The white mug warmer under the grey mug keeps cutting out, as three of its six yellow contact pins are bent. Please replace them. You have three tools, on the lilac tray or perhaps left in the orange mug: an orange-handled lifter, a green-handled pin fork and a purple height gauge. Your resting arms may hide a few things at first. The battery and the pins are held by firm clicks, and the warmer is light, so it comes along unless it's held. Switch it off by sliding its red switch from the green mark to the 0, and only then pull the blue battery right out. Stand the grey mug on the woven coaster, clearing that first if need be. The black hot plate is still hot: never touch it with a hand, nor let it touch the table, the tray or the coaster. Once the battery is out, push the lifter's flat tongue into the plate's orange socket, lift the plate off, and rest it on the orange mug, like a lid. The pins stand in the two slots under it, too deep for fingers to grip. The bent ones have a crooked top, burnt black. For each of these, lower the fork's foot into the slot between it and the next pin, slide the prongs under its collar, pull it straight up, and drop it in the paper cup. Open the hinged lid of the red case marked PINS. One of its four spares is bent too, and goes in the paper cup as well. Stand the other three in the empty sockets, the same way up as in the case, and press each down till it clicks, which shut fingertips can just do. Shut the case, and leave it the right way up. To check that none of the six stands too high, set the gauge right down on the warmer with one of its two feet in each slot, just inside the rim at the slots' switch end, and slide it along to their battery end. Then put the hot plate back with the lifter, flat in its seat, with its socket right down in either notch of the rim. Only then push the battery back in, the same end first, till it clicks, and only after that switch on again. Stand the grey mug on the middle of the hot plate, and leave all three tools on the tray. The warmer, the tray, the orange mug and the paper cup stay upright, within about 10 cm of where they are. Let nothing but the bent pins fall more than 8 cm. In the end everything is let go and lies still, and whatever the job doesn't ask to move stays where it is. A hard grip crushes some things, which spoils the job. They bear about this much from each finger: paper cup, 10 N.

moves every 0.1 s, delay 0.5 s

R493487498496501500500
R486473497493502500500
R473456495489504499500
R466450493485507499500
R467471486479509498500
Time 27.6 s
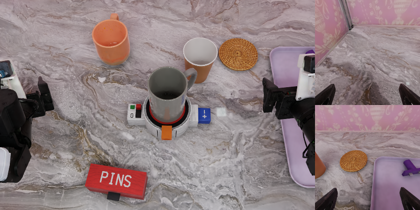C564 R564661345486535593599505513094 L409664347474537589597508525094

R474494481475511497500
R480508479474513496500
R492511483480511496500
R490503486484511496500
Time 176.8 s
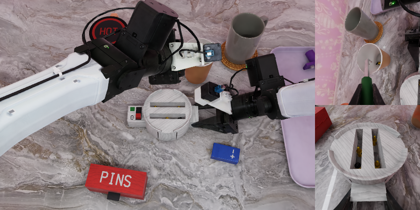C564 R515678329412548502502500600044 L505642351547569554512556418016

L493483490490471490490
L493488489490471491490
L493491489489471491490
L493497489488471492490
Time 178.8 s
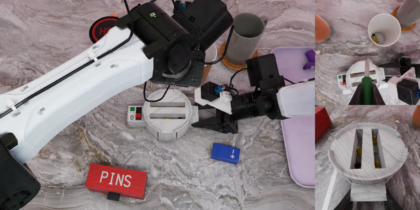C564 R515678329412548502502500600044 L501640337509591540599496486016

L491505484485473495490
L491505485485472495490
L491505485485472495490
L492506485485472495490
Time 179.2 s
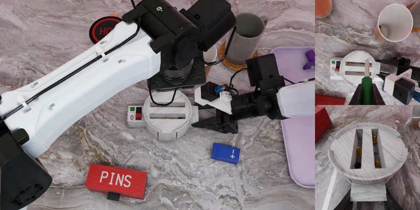C564 R515678329412548502502500600044 L502641333508595530599489510016

L492506484485473495490
L493507485485474496490
L493509487488480498490
L494512489490486500490
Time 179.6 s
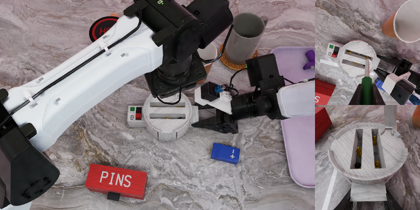C564 R515678329412548502502500600044 L501643330508598520592485536016

L494514490492491502490
L494515492494494503490
L493515493495495504490
L493515494495496504490
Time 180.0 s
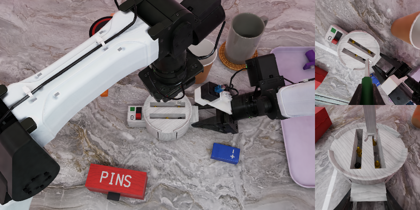C564 R515678329412548502502500600044 L501644328513599511579483558016

L494512495496496503490
L494509495497497503490
L493507496497498503490
L493505496497498503490
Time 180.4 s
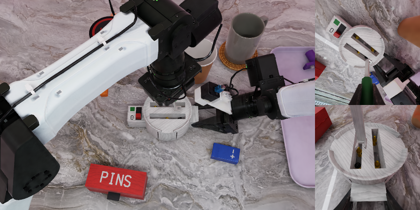C564 R515678329412548502502500600044 L501646327513599506574486566016

L493504495497498503490
L493504495497498503490
L494504495497498503490
L495503496498499503490
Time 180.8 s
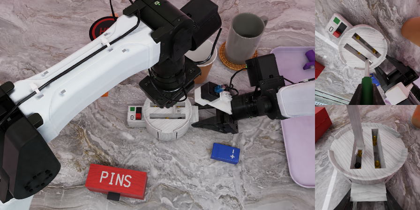C564 R515678329412548502502500600044 L501649326513599505573487567016

L496502497
L496502498
L498501499
hold
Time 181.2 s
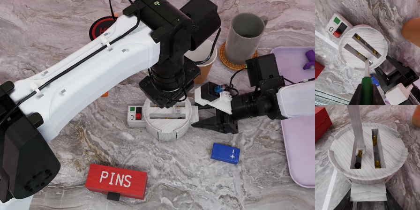C564 R515678329412548502502500600044 L501649327513599505572487568016

hold
hold
hold
L500501501501498500490
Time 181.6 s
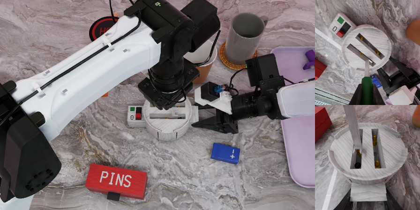C564 R515678329412548502502500600044 L500650326511599503572490569016

L499502500500496501490
L500502500500497500490
hold
hold
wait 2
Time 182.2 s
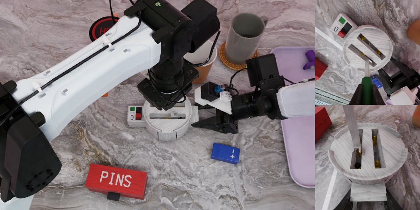C564 R515678329412548502502500600044 L500650325510599503572491569016

L502502500
L502505500
L502507500
L503506501
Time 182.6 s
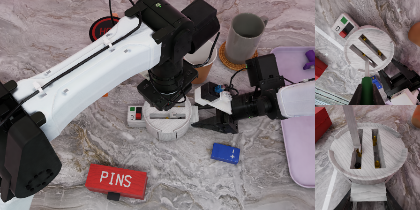C564 R515678329412548502502500600044 L499651325509600503570491571015

L503504501
L504503501
L503504501
L503503501
L503504501
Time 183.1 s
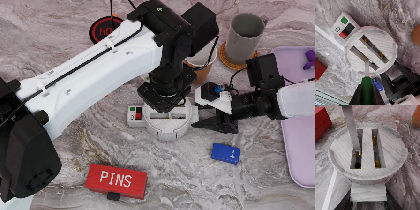C564 R515678329412548502502500600044 L499653325508600502570493571015

L503504501
L504502501
L503500501
L503498500
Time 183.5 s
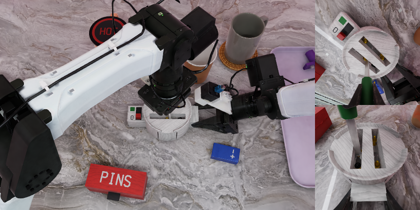C564 R515678329412548502502500600044 L499656325508600502570493571015

L503498500
L502498499
L500500500500500500490
hold
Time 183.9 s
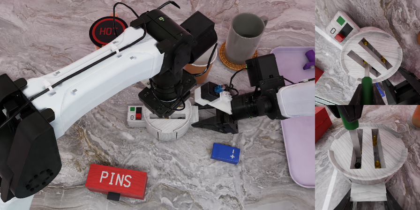C564 R515678329412548502502500600044 L499658325508600502570493571015

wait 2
R502506499499501497490 L503499500
R504511498498502495490 L506499500
R506516497497503493490 L509498501
R508521496496504491490 L512498501
R508521496496504491490 L513497502
R509521497496504491490 L514497501
R509520498496504491490 L512497500
R509520498496504491490 L510497500
R508520497496504491490 L507497500
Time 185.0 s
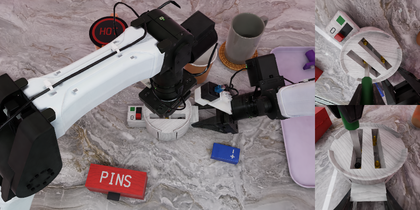C564 R515678329412548502502500600044 L500658326508600502569493572015

R508520497496504491490 L507497501
R508520497497504491490 L507493501
R508520497496504491490 L507489501
R508520497496504491490 L506485501
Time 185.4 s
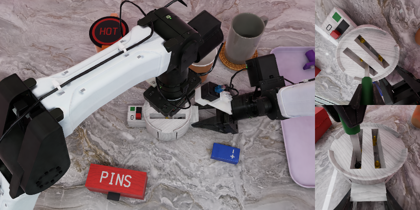C564 R515678329412548502502500600044 L501658326508600502569494572015

R508519497496504491490 L504483501
R508519497496504491490 L503478501
R509519497497503491490 L504470501502501497490
R507516498497503493490 L501458500504501495490
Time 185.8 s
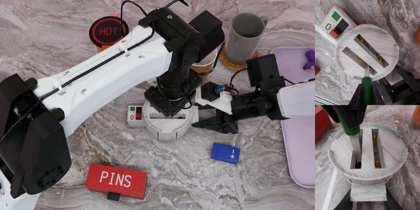C564 R515678329412547502503500600044 L502658326507600502569494572015

R505512499498502494490 L499447499506501492490
R504509499499502496490 L496443507510503491490
R503505500499501497490 L493440515512506490490
R502502501500501498490 L491443526514508491490
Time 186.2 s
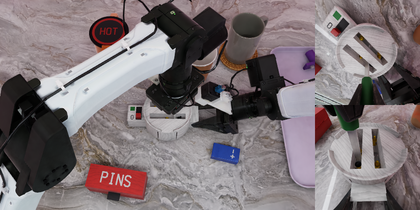C564 R515678329412547502503501600044 L502656326506600501569495572015

R501500502501500499490 L487450534515509493490
R500499502 L487463527512509496490
L489470528512510497490
L492474530512511498490
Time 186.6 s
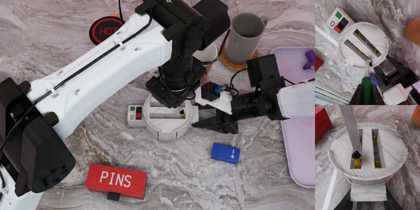C564 R515678329412547502503501600044 L503647327511599504570490571015

R501499502 L494479527511510498490
L500485529512510498490
L506491525511511499490
L513490527513511497490
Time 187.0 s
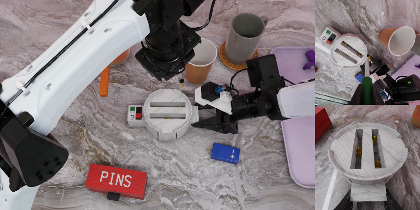C564 R515678329412547502503501600044 L501634336519597516571475565015

L512490524512509497490
L511493519510507498490
L512493517510506497490
L512495515509505497490
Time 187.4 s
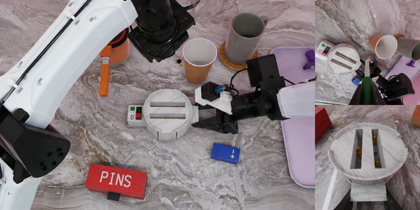C564 R515678329412547502503500600044 L500629344524594524575467557015

L512496512508505498490
L512492510508505497490
L513492510509505497490
L513493510508505497490
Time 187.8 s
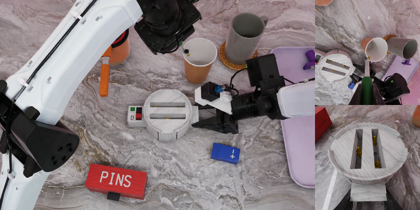C564 R515678329412548502502501600044 L503628349527592529578461549015

L512494508508504498490
L511489507507504497490
L509490505506504498490
L506490504505503498490
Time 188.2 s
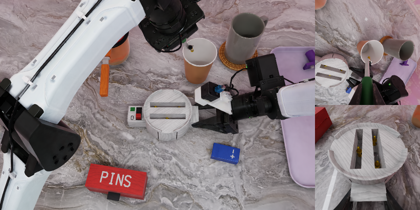C564 R515678329412548502502501600044 L505629352529590532579459546015

L506490504505503498490
L505491504505503498490
L506491504505503498490
L505492503504502498490
